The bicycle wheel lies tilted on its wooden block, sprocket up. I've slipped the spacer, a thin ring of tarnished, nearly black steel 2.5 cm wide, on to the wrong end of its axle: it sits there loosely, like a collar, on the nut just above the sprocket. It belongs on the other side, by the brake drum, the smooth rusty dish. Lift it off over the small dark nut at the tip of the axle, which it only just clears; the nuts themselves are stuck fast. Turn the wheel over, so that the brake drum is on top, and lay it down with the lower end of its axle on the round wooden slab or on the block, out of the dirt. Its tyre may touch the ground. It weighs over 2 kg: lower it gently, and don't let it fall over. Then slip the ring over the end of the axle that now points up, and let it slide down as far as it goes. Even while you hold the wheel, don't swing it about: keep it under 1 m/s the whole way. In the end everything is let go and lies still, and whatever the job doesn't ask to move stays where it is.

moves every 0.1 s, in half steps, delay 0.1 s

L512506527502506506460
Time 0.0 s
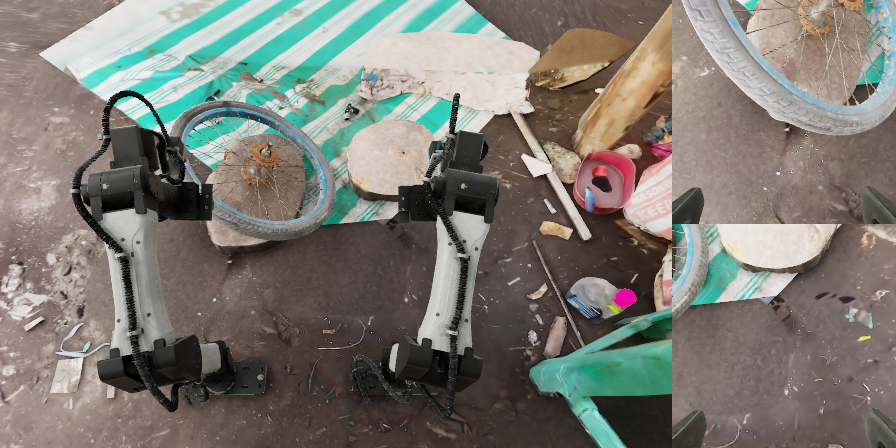C559 R553666361500588547600499502094 L432664359500587549600499501094

L526510554505514512460
L534516575509518515465
L529516590512516519485
L524512594516514521492
L522504597518514521500
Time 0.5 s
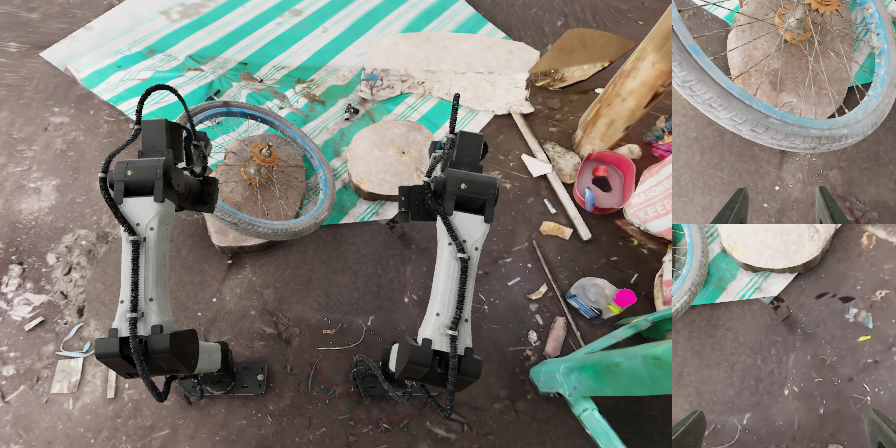C559 R553666361500588547600499502094 L439668368502587549599504488040

L524504598518516523500
L524504598518518523500
L526500598520520524500
L526494600522520524500
L528488602524522524500
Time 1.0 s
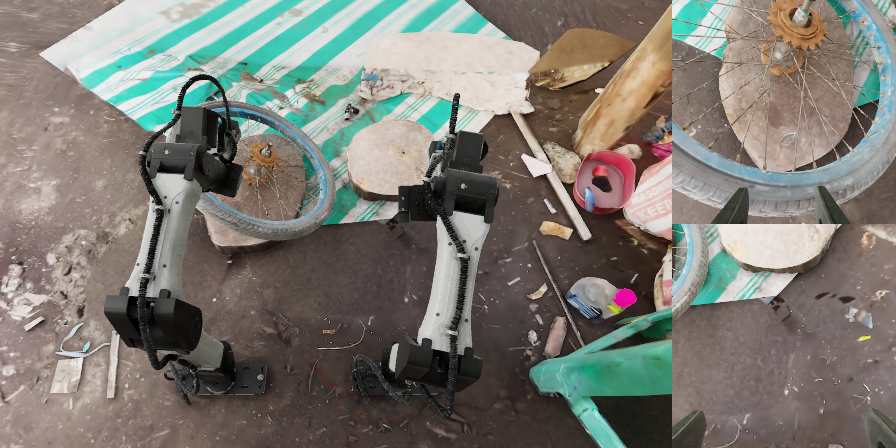C559 R553666361500588547600499502094 L446674383500585552596514477040

L531482604526522524500
L531482604526522524500
L531486604526522524500
L530488602526522522500
L530498600524520522500
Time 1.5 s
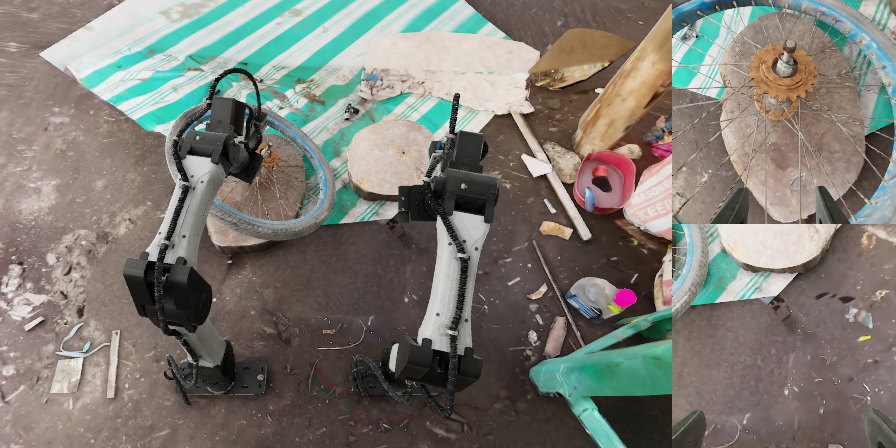C559 R553666361500588547600499502094 L454679399499582557590526464040

L530502598524520522500
L532504596526520520500
L527504588526518518500
L522500578523516516500
L518498569521512514500
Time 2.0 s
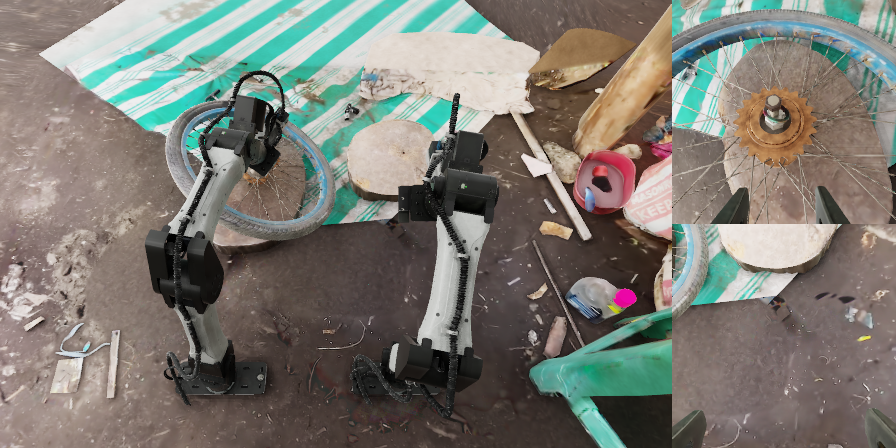C559 R553666361500588547600499502094 L460686412499579561582536455040

L515498559519510512500
L512492547517508511500
L510488543517506509500
L509490539515506509500
L509494537513504507500
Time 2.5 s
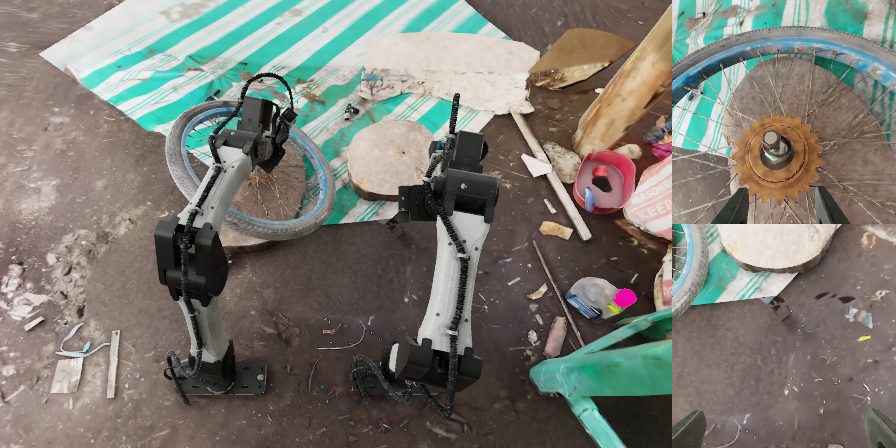C559 R553666361500588547600499502094 L462689419499576565577542452040

L509498537511504507500
L511496535511504507500
L511494535513504507500
L509488533515504507500
L507482532514504505500
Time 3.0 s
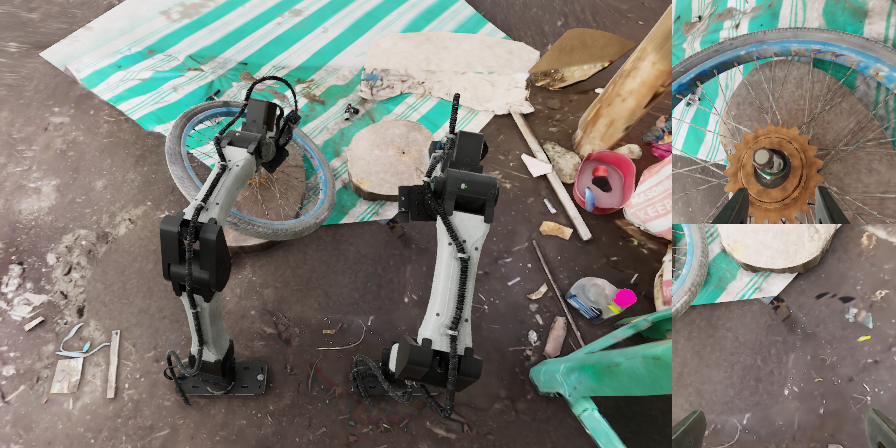C559 R553666361500588547600499502094 L463692421499576565575543451040

L504484528512502505500
L502486524508502505500
L502488522508500505500
L502488522508500503500
L502484520510500503500
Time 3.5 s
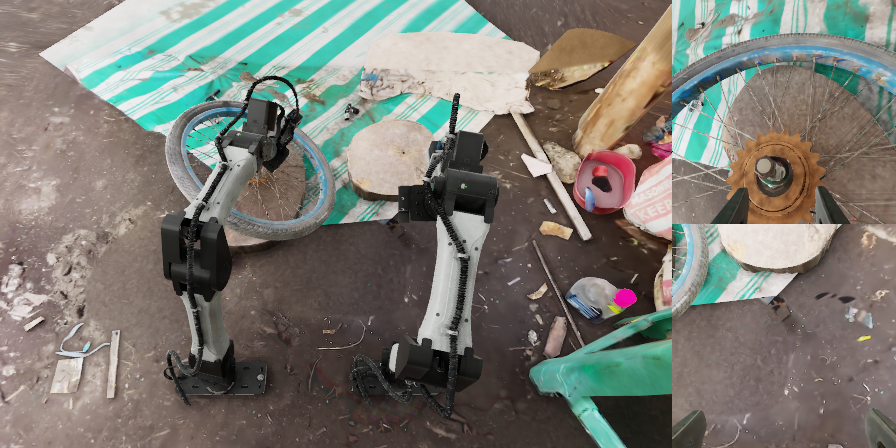C559 R553666361500588547600499502094 L464692422499575566574545450040

L503482518510500503500
L503482514508500501500
L503486510
L500494506
hold
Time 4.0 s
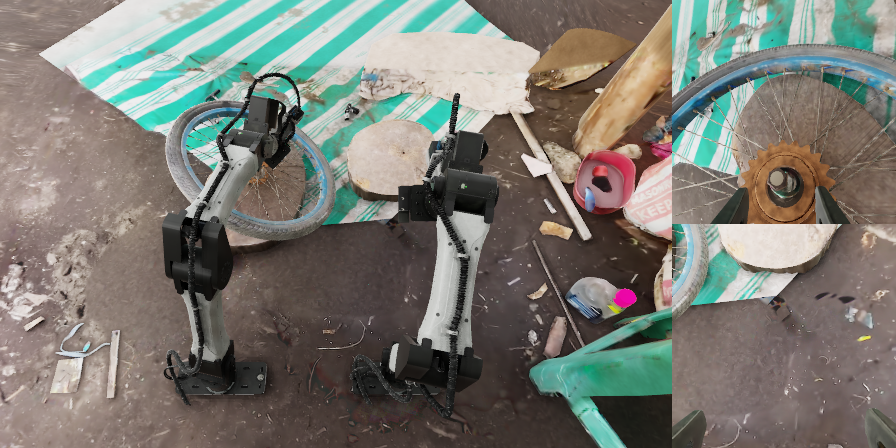C559 R553666361500588547600499502094 L464690425499572570574548452040

L498506498
L500504498
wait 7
L490516499
L480528500
L476540502
L474546502
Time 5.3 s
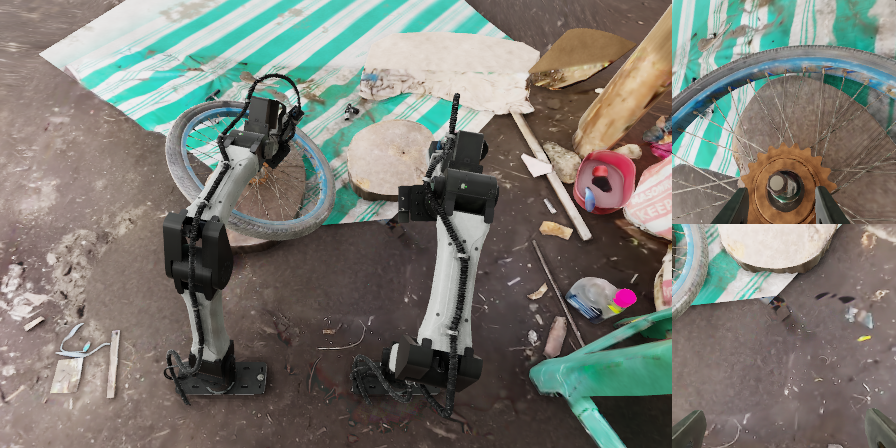C559 R553666361500588547600499502094 L464693425498572569574548452040

L476530504
L483524507
L489524507
L490526505
L490532503
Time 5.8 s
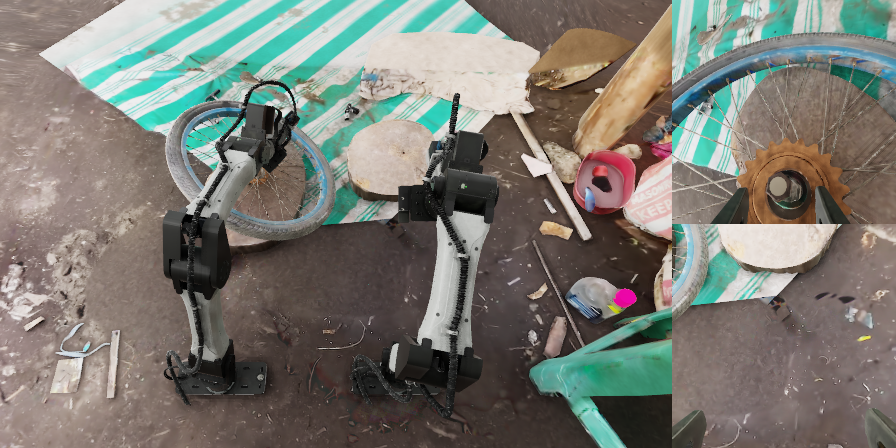C559 R553666361500588547600499502094 L461696426497571570574549454040

L488534505
L490534503
L492536503
L492534503496504498500
L494530500496504498500
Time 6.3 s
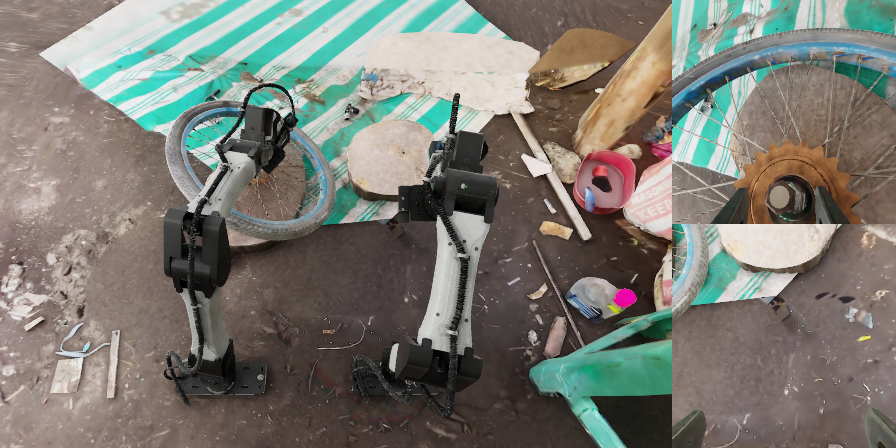C559 R553666361500588547600499502094 L460698427496571571574550454040

L496526498496504496500
L496524496496504496500
L496522496496504496500
L496522496496504496500
L496522494496502496500
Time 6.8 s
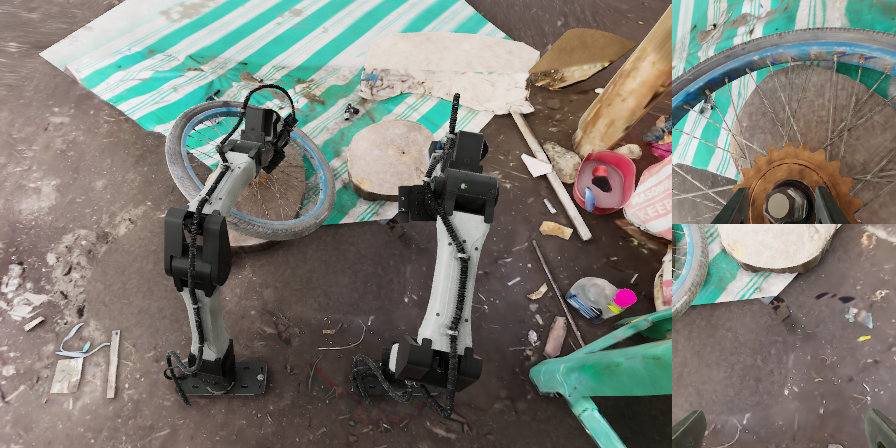C559 R553666361500588547600499502094 L459699428496571571573550454040

L498520494
L497518492
L495518490494500500500
L495516490492500501500
L495516490492500501500
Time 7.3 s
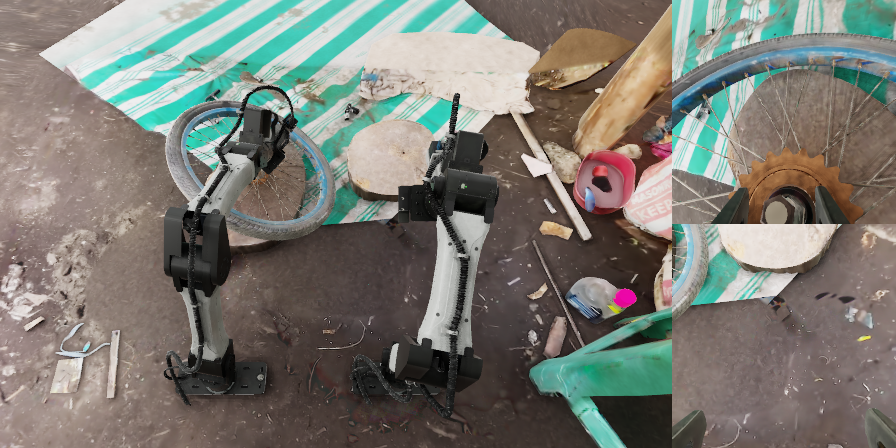C559 R553666361500588547600499502094 L460700429499570572574549453040

L493516489492500503500
L493514491492498503500
L495514490492498503500
L495514490492498503500
L495514490492500503500
L497514490494500502500
L497512492
L497512492
L497512492
L497512492
L497512492
L497512492
L497512492
L497512492
L497512492
L497512492
L497512488
L497514486
L497514486494500502493
L499514486494500502493
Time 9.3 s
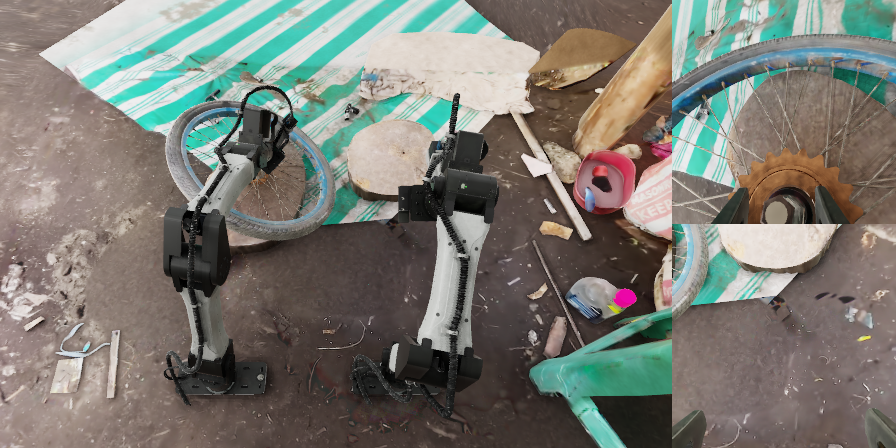C559 R553666361500588547600499502094 L460700429500569572574549453038

L497514486494498502486
L493510489494498504486
L491508489496496504486
L491508491496496504486
L491508491496496504493
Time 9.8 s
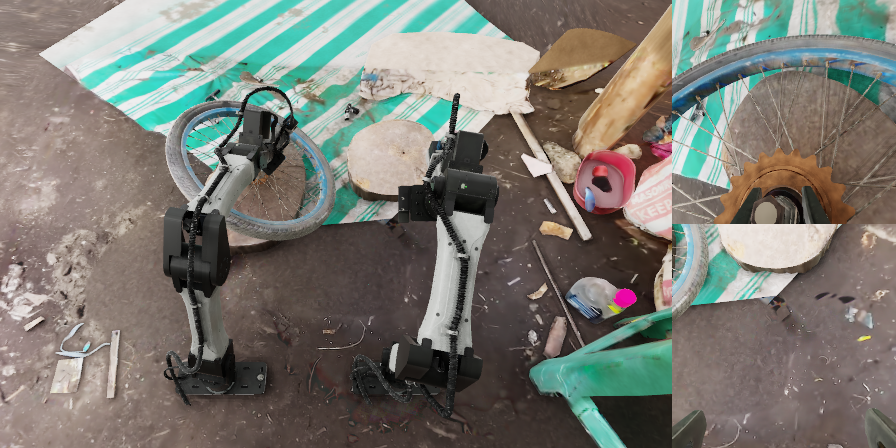C559 R553666361500588547600499502094 L461700428501570571574547452024

L491508491496498504493
L491508491496496504493
L491508491496498504490
L491508491496498504490
L491508491496498504490
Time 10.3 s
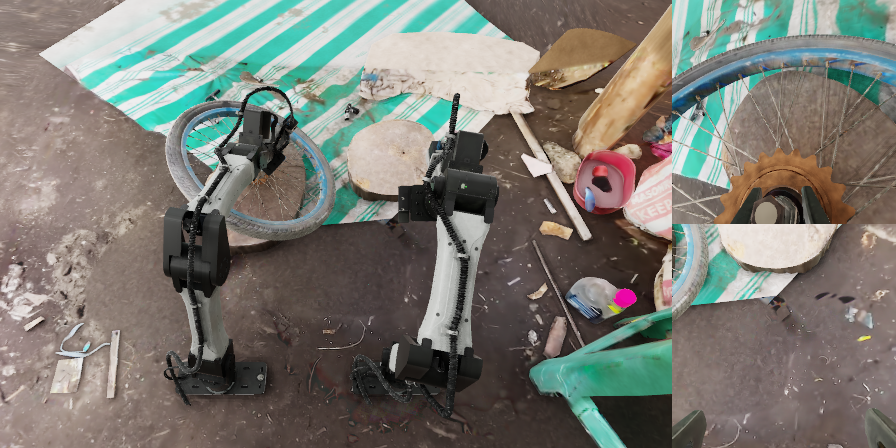C559 R553666361500588547600499502094 L461700428501570571574547452024

L491508491496498504490
L491508491496498504490
L491508491496498504490
L491508491496496504490
L491508491496498504490
L491508491496498504490
L491508491496496504490
L491508491496496504490
L491508491496496504490
L496502496496496504490
L500498500496496504490
L502494500494496504490
L502492502495496506490
L502490504493494509490
L500488506493492513490
L501488510493490515490
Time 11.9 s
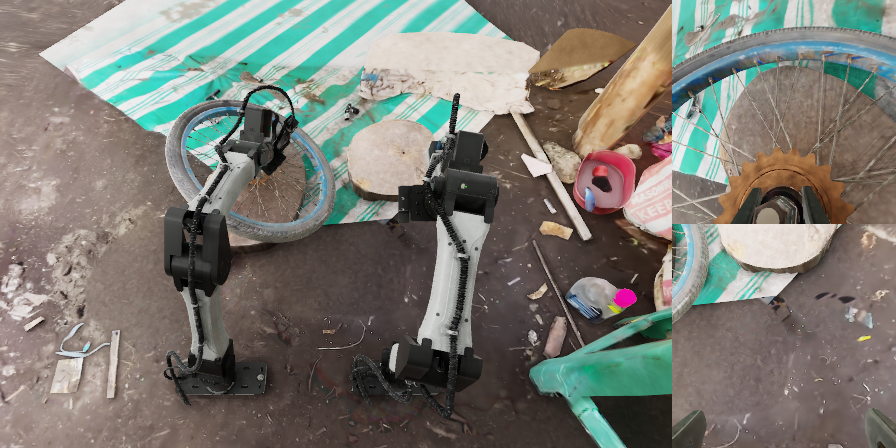C559 R553666361500588547600499502094 L461700427500573568573547450024

L501486510495490514490
L499486510495490514490
L499484510497490514490
L499484510497490514490
L499482510497488514490
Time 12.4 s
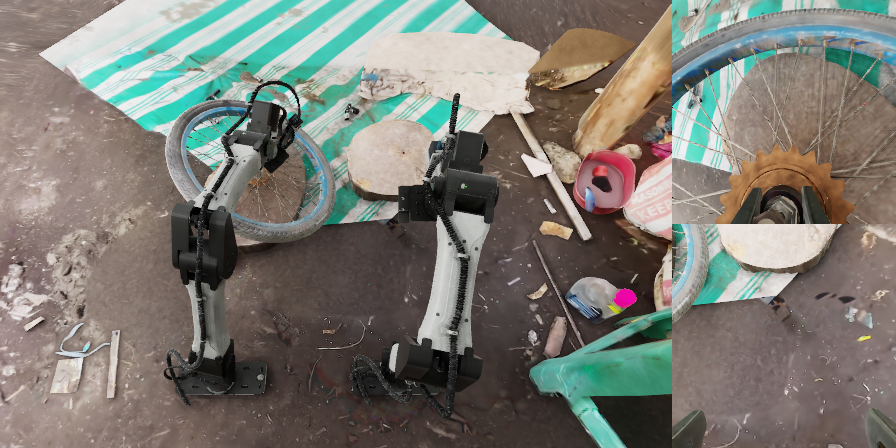C559 R553666361500588547600499502094 L461701427493577563571548449024

L499482512497490514490
L499482512497490512490
L499480512501492510490
L501480510505492508490
L501480510506494505490
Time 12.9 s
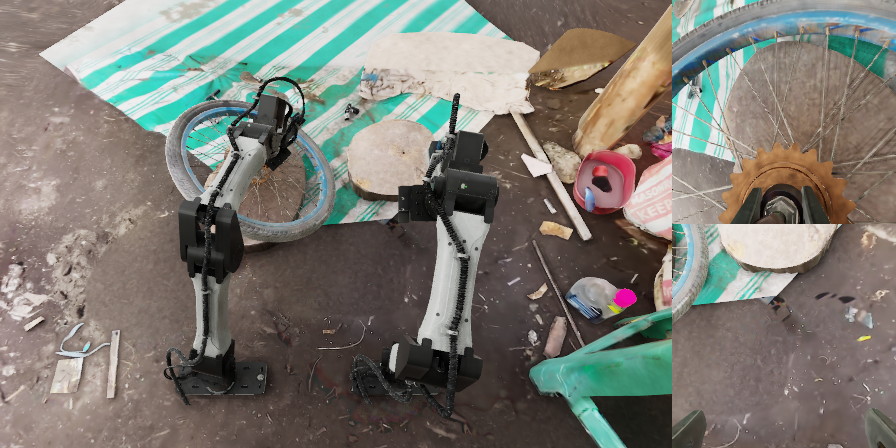C559 R553666361500588547600499502094 L461701427487580558570549448024

L501480510506494505490
L501480510506494505490
L501480512508496503490
L501480512508496501490
L501482512510498499490
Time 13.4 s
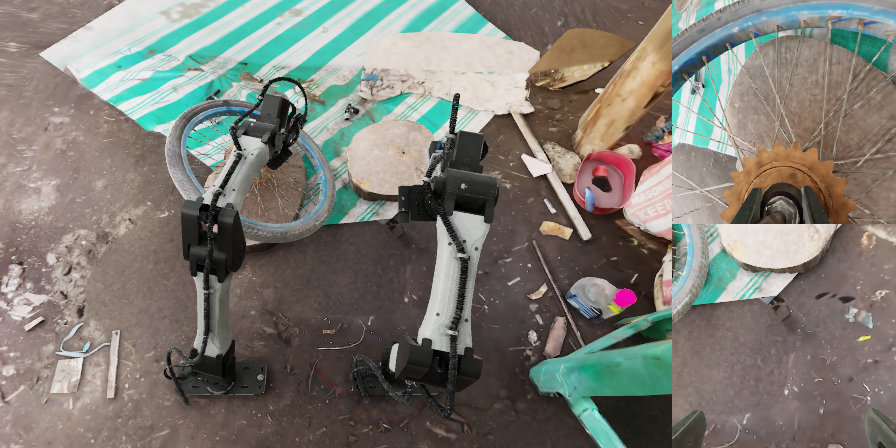C559 R553666361500588547600499502094 L461701427483580557569551449024

L501482512508498497490
L501484510508498497490
L501484510508498497490
L503484510508500497490
L503484510508500497490
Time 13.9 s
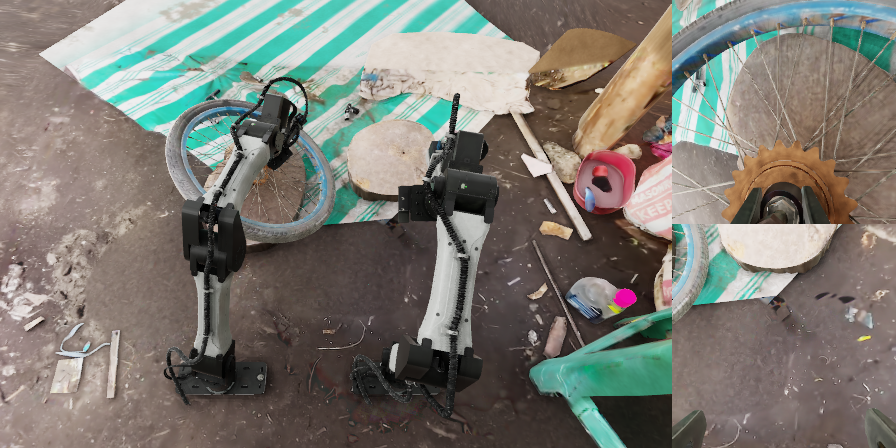C559 R553666361500588547600499502094 L460700427482580557569551449024

L503484510508500497490
L503486510508500497490
L503486510508500497490
L503486510506500498490
L503486510506500498490
L503486510506500498490
L503486510506500498490
L503488508506500498490
L503488508506500498490
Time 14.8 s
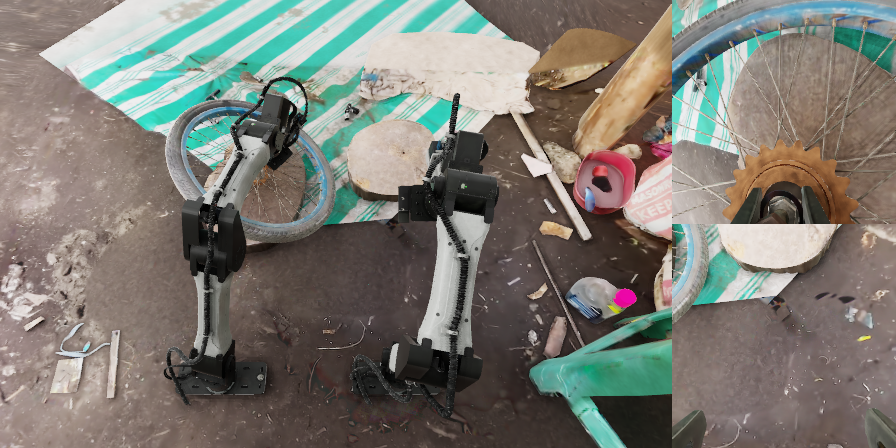C559 R553666361500588547600499502094 L460700427482580558569552450024

L502488506
L502494502
L502502496
L499510490
L499510490
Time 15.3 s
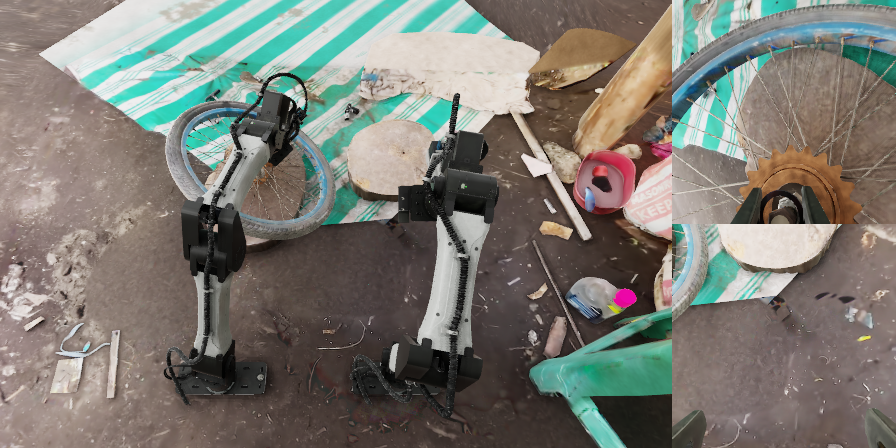C559 R553666361500588547600499502094 L461698430483577561570553452024

L499510490
L499510490
L501510490
L501508488
L501508488
L501508486
L501508486
L501508486
L501506488
L501504488
L501502488
L501502490
L501502490
L501502490
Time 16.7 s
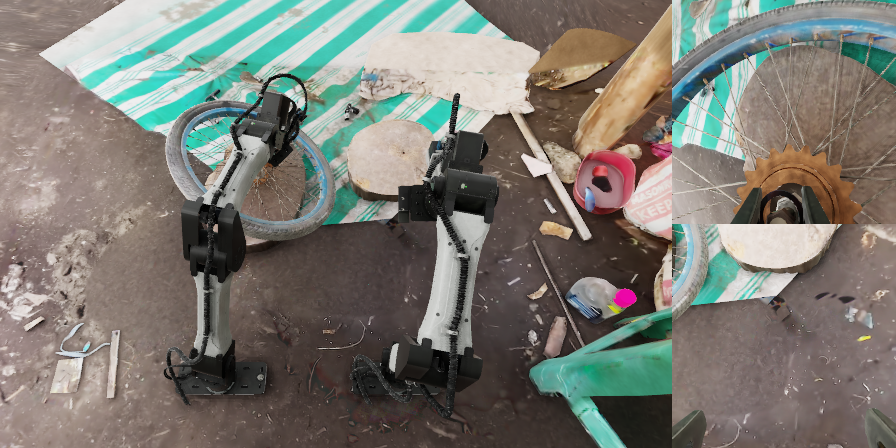C559 R553666361500588547600499502094 L461698429483578561570553452024

L501502492
L501502492
L500502494
hold
L502490506
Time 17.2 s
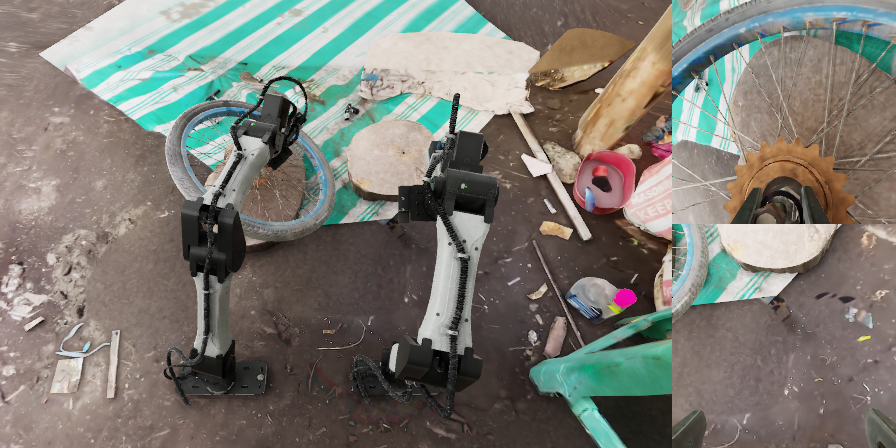C559 R553666361500588547600499502094 L460700427482579558570552450024

L502490506
L505486508
L507484507
L507482507
L507480509
L505478510
L505478512506500498490
L505482514506500498490
L505484514506500498490
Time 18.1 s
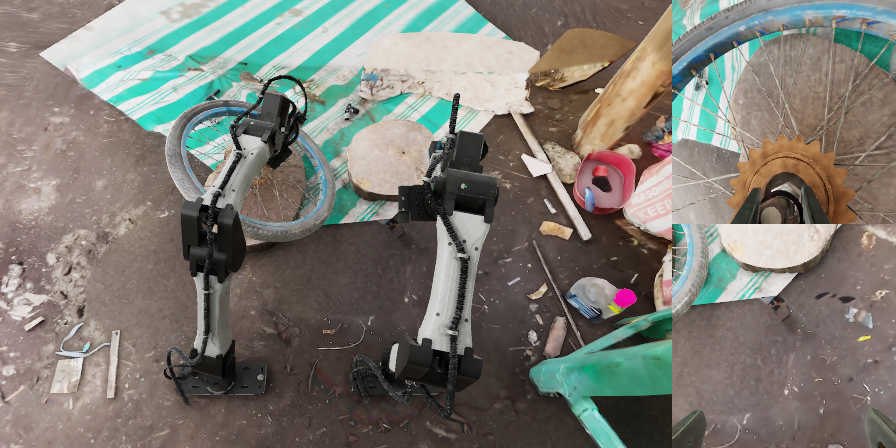C559 R553666361500588547600499502094 L460699427482580557570551450024

L505484514506500498490
L505484516506500498490
L505484516508500497490
L505486516508500499490
L501492514506500500490
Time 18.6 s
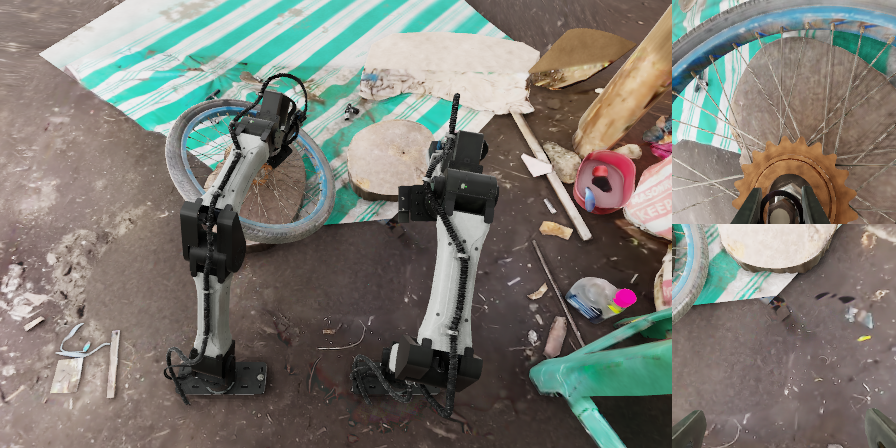C559 R553666361500588547600499502094 L461698426483580558570551450024

L501496514
L501496514
L501498512
L499502510
L497502510
